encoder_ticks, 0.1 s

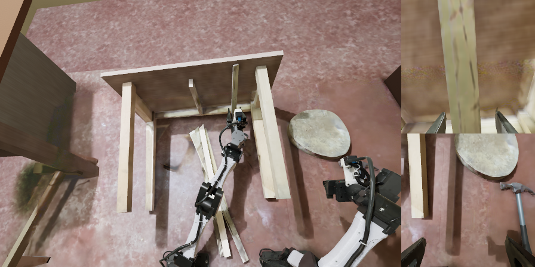R joints -41 91 112 -89 -18 -38, 272 -391 312, 49 -1 -87, 0 -100 1, 92. L joints -29 156 130 32 -29 8, 678 -60 187, 100 0 8, 1 -100 -9, 51. Camera 142 -3 1150, 40 11 -91, -3 -99 -14
1577,3078,3324,1034,1847,1621,92,1721,3828,3523,2409,1722,2134,51

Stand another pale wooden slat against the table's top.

1577,3078,3324,1034,1847,1621,92,1703,3688,3340,2421,1696,2101,51
